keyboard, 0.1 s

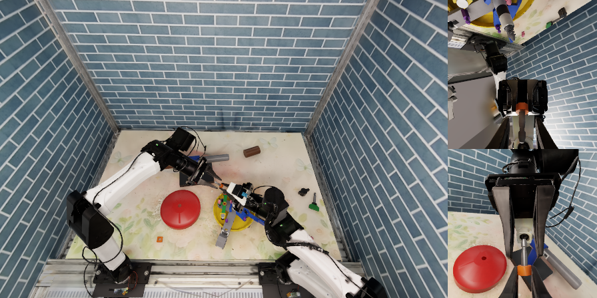R 12 638 336, -86 5 51, 47 -34 81, 13. L -18 618 346, 85 44 -30, 47 -34 82, 26. Camera 899, 1 78 63, 100 -2 0

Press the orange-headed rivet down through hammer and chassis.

R> x13
